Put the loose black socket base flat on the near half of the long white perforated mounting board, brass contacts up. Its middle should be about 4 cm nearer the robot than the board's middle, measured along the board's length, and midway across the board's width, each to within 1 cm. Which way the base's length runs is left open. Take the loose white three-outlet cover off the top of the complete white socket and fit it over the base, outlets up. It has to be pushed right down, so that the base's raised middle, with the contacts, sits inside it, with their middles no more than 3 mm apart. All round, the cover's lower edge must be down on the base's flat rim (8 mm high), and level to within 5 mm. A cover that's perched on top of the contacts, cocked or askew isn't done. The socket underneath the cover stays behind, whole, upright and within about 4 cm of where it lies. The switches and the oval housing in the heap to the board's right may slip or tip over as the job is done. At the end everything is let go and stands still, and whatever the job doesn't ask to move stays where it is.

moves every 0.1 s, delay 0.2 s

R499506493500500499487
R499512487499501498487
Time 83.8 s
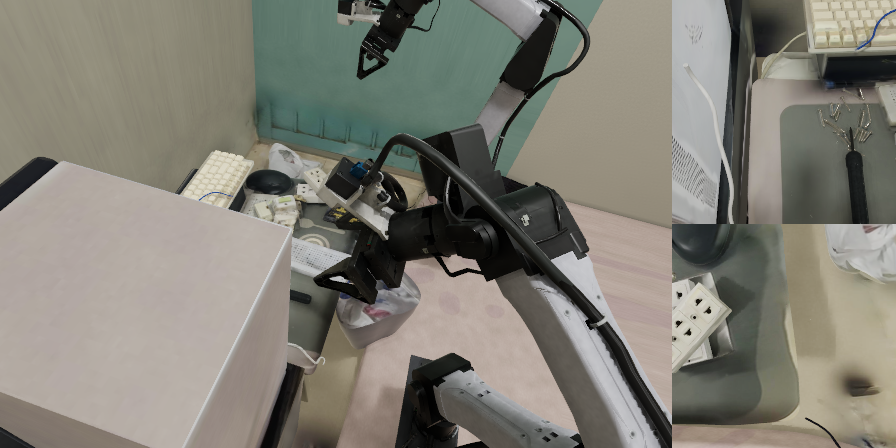C546 R516606469454588513528500596092 L499604335419554525529499596092

R499521478499502497494
R498522473500503498500
R500518475500504498500
R500519476500506498500
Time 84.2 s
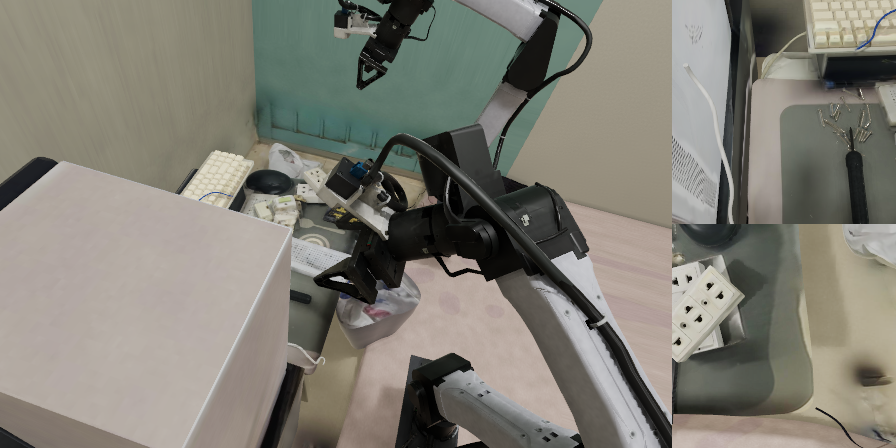C546 R515613462459591510526501597080 L499604335419554525529499596092

R499522475500507498500
R499523474500506498500
R499523475500507498500
R498524474500507498500
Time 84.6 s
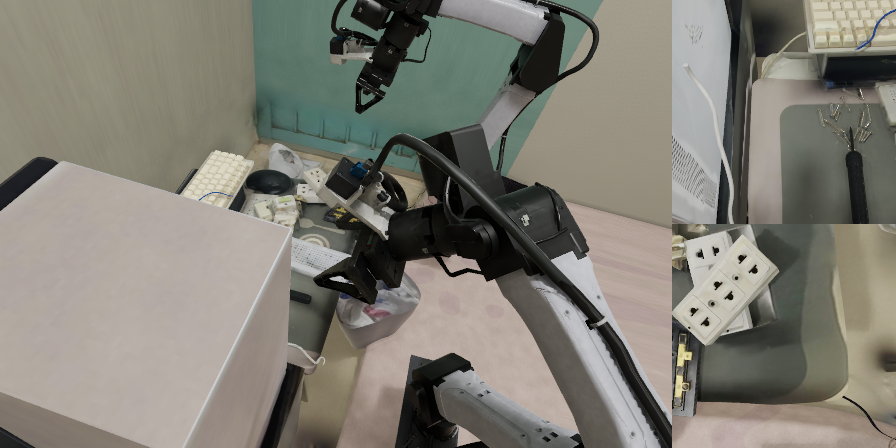C546 R515622452464593509526501597080 L499604335419554525529499596092

R498523475500507498500
R498524474500508498500
R497525474500508498500
R497526474499507497500
